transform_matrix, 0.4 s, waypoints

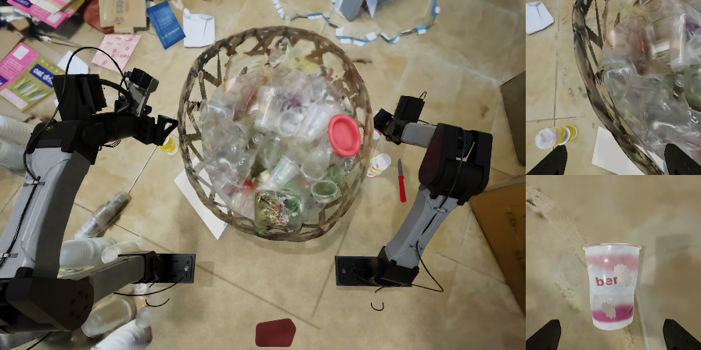R 503 -445 104, 50 -21 -84, -56 -82 -13, 82. L 375 263 402, 56 -38 -74, -49 -87 8, 82. Camera 82 2 964, 25 1 -97, 1 -100 -1
right matrix: 0.663 -0.561 0.497 0.503 -0.535 -0.818 -0.209 -0.445 0.524 -0.127 -0.842 0.104; gripper: 0.082
left matrix: 0.673 -0.488 0.556 0.375 -0.318 -0.869 -0.379 0.263 0.668 0.078 -0.740 0.402; gripper: 0.082

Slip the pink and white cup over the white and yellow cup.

right matrix: 0.666 -0.567 0.485 0.497 -0.544 -0.814 -0.205 -0.440 0.511 -0.128 -0.850 0.100
left matrix: 0.672 -0.489 0.556 0.375 -0.318 -0.869 -0.379 0.263 0.669 0.078 -0.740 0.402; gripper: 0.083
